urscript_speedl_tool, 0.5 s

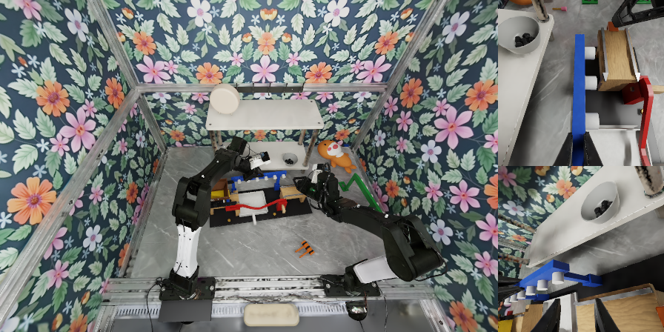R 222 756 523, -44 46 78, 73 69 0, 32. L 58 755 560, 73 68 11, 15 0 -99, 11. Camera 908, 0 78 63, 100 0 0

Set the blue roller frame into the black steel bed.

speedl(in_tool([0.000, 0.000, 0.000, 0.00, 0.00, 0.00]), a=5) # right
rq_move(168) # right
speedl(in_tool([-0.004, 0.018, -0.029, -0.07, -0.01, -0.02]), a=5) # left
rq_move(191) # left
